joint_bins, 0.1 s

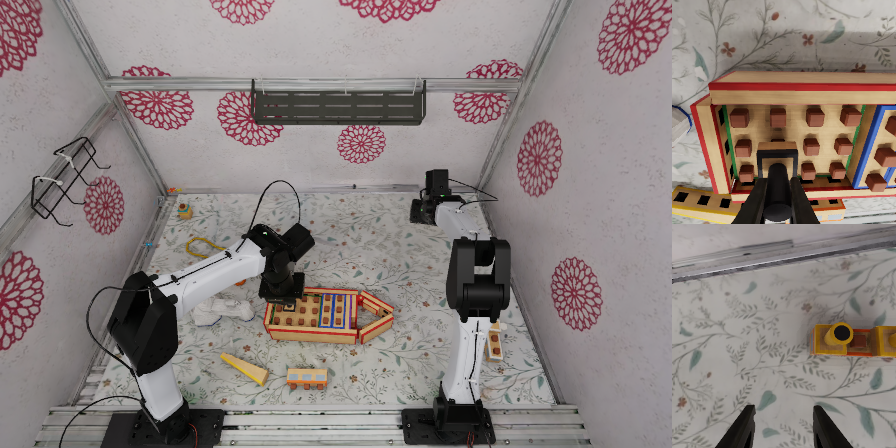R joints -2 123 98 -29 2 7, 552 -322 97, 59 -4 -80, -14 -99 -6, 43. L joints -41 106 86 -67 2 -38, 264 66 103, 2 -6 -100, -6 -100 5, 17. Camera -130 -65 890, 63 1 -77, 0 -100 -1

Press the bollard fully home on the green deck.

126 130 128 132 128 126 117 128 128 128 128 128 128 0
